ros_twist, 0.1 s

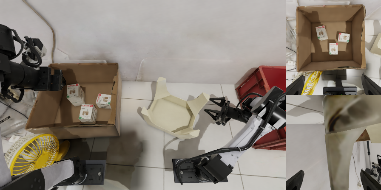R 329 -386 138, 51 83 -25, -80 56 23, 92. L 266 304 465, 45 0 -89, -1 -100 0, 92. Camera -20 2 882, 49 -2 -87, -2 -100 1

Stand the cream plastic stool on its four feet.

right_twist: {linear: {x: 0.013, y: 0.057, z: 0.001}, angular: {x: 0.00, y: 0.01, z: 0.09}}
right_gripper: {position: 0.092}
left_twist: {linear: {x: 0.000, y: 0.000, z: 0.000}, angular: {x: 0.00, y: 0.00, z: 0.00}}
left_gripper: {position: 0.092}
